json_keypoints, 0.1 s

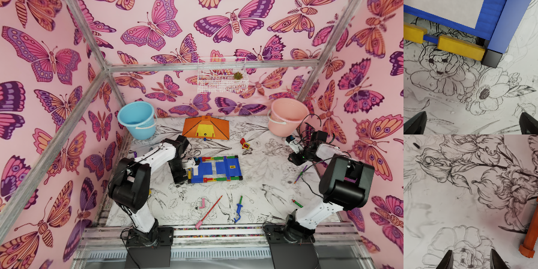R 350 -425 70, 40 9 -91, 44 -89 11, 34. L 264 190 66, -5 -1 -100, -94 -35 5, 90. Camera -118 65 872, 63 0 -78, -2 -100 -2
{"right": {"points": [302.3, -435.9, 179.3, 338.5, -401.7, 66.9, 362.3, -449.3, 72.8]}, "left": {"points": [270.5, 190.6, 186.2, 212.7, 170.4, 69.3, 315.4, 208.8, 63.5]}}

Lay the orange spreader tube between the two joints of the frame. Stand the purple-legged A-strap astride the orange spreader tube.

{"right": {"points": [320.1, -462.1, 183.9, 355.1, -434.6, 69.3, 371.1, -485.5, 74.5]}, "left": {"points": [255.6, 219.8, 183.3, 189.1, 217.9, 69.4, 289.5, 262.0, 63.0]}}
